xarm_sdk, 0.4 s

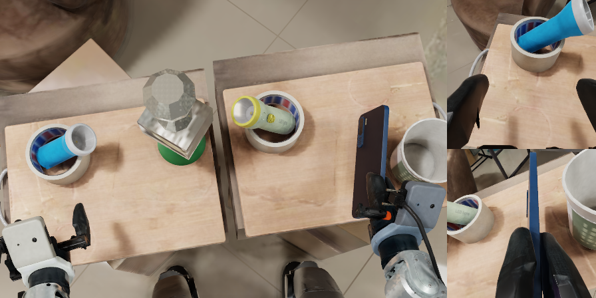R 268 -204 130, 88 -11 -45, -26 -93 -28, 7. L 288 258 107, 84 12 -52, 14 -99 0, 75. Camera 150 31 920, 24 -4 -97, -15 -99 0
right.set_servo_cartesian([267.5, -203.6, 130.4, -148.3, -57.7, -43.0])
right.set_gripper_position(80)
left.set_servo_cartesian([288.2, 257.6, 106.8, 179.9, -58.6, 8.2])
left.set_gripper_position(845)

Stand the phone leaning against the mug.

right.set_servo_cartesian([269.7, -207.2, 132.8, -148.3, -58.3, -43.2])
right.set_gripper_position(0)
left.set_servo_cartesian([288.1, 257.6, 106.6, 179.9, -58.6, 8.2])
left.set_gripper_position(848)
